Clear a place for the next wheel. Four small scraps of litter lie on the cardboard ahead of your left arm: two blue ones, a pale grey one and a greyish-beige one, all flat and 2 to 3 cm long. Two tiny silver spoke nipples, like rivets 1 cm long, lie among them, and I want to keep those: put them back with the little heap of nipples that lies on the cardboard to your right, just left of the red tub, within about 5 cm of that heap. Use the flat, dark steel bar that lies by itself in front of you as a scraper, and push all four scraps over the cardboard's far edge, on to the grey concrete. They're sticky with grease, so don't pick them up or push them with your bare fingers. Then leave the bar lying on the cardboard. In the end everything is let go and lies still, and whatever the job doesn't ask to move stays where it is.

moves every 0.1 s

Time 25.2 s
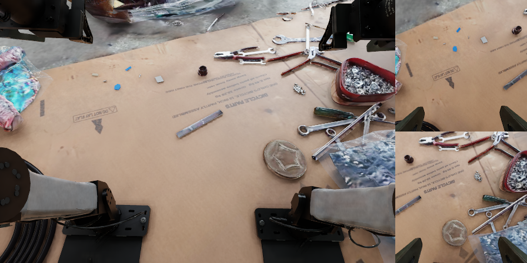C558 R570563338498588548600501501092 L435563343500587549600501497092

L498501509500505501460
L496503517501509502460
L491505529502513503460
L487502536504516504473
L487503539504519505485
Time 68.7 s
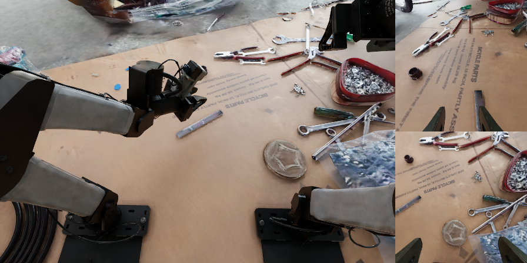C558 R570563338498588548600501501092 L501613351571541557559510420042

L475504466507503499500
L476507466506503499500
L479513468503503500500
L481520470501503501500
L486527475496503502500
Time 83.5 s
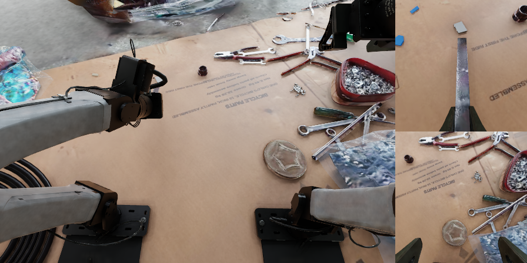C558 R570563338498588548600501501092 L464620349502575566600498500017

hold
L499510504498499501490
L499518508496499502490
L500524511495498502490
L500524513496498502490
L501516517498498501490
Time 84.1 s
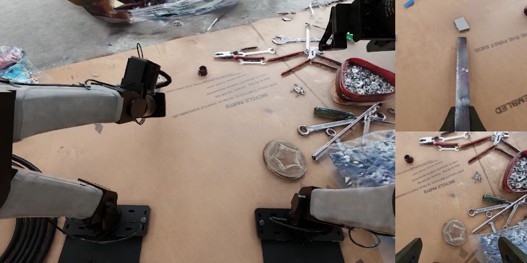C558 R570563338498588548600501501092 L465626354499577564600500503018

L500515515496498501490
L499513515496498501490
L499512515496498500490
L499512517497498500490
L499512519497499500490
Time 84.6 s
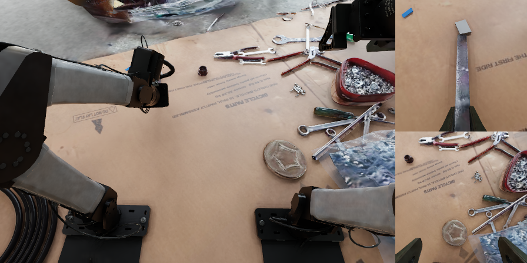C558 R570563338498588548600501501092 L465628364496578563600500506018

L498512521497499500490
L498511523497499500490
L498511525497499500490
L499511525497500500490
L499511525497500500490
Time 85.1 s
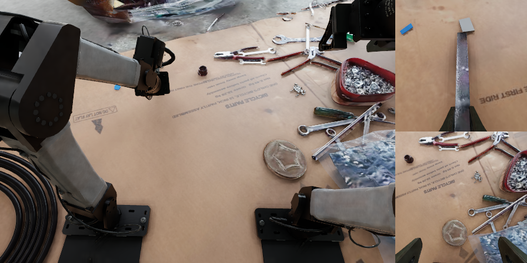C558 R570563338498588548600501501092 L464629376493577563599500511018

L500510525496500500490
L500510525496501500490
L500511525497501500490
L499512525497501500490
L500512525497501500490
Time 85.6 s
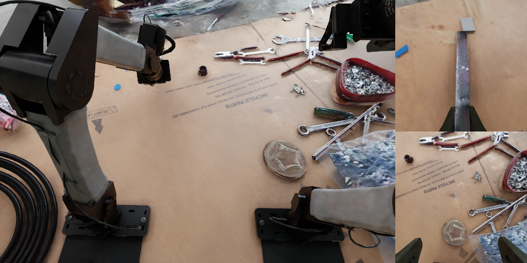C558 R570563338498588548600501501092 L462629391490577563599500515018

L500511525496501500490
L500512525496500499490
L500512525497500499490
L500513525497500499490
L500513525497500499490
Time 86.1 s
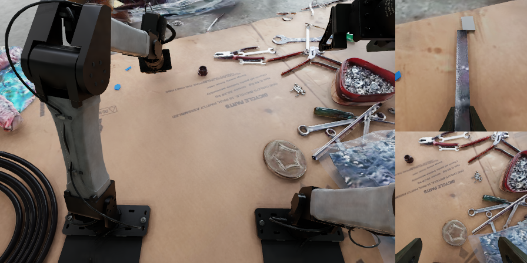C558 R570563338498588548600501501092 L462630404489578562598500517018

L500513526497500499490
L500513526497500499490
L500514526497500500490
L500514526497500499490
L499514526497499499490
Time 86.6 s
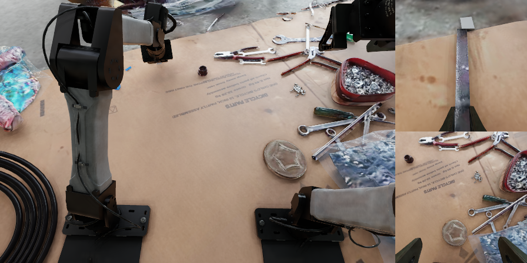C558 R570563338498588548600501501092 L461631417487578562598501520018

L498514526497499499490
L499514526497499499490
L501495520501500499490
L502475514505500498490
L503454507508501497490
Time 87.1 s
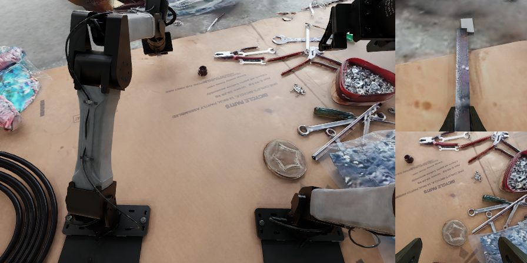C558 R570563338498588548600501501092 L460630426486577562598500521018

L504439505511501497490
L502450489506500497490
L501461476503499498490
L501474463499498498490
L502487456496497498490
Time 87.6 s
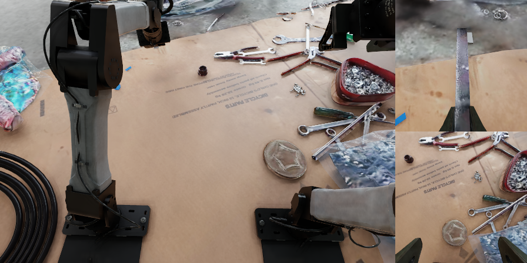C558 R570563338498588548600501501092 L459618421486576564597498524018

L503489453496497498490
L503485452498496498490
L506481452499496498490
L506481452500496498490
L504485451499496498490
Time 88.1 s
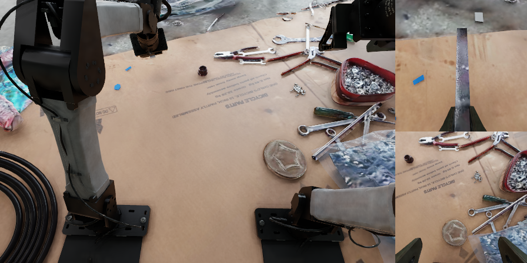C558 R570563338498588548600501501092 L458615405484579560596497529018

L502490450499495498490
L500494450499495499490
L500497449498495499490
L499499450498496499490
L498500450499496499490
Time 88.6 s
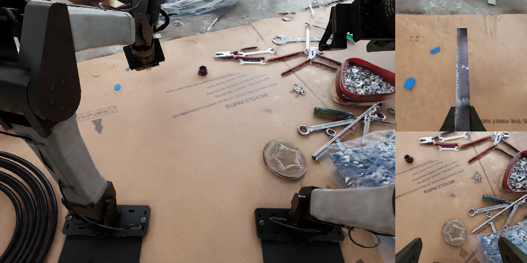C558 R570563338498588548600501501092 L457613385482581556593496536018

L496502449499496499490
L496504450499496500490
L495507451499496500490
L495509451498496500490
L493512451498495500490
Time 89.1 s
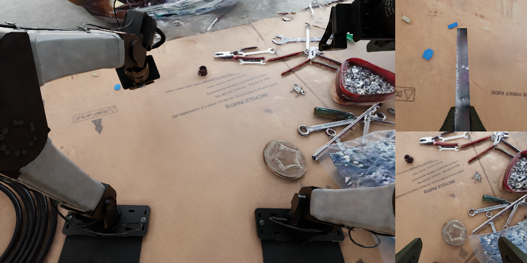C558 R570563338498588548600501501092 L455615367480582554591495541018

L492513452498495500490
L494515475497495501490
L496517498495496502490
L499512513496497502490
L500505518498498501490
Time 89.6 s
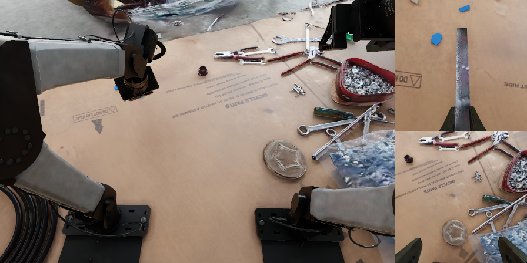C558 R570563338498588548600501501092 L453619363477584549589498546018

L499496518501498501490
L498495515502497501490
L496502510
L495506507498498501490
L494508506497498501490
